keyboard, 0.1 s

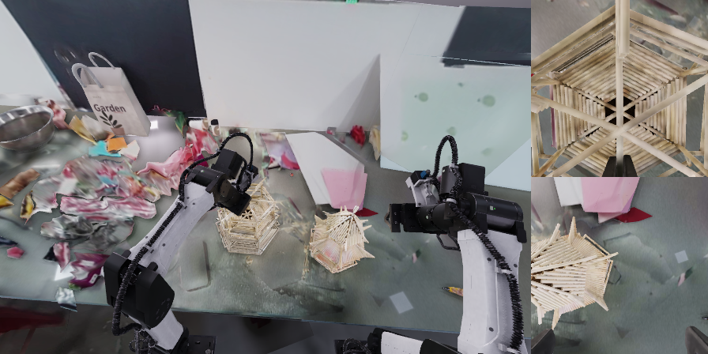R 382 548 320, 2 88 47, 100 -1 -3, 94. L -65 639 422, 26 91 34, 80 -1 -60, 5. Camera 849, 2 77 64, 100 -2 0

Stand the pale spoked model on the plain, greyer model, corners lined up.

L> x4
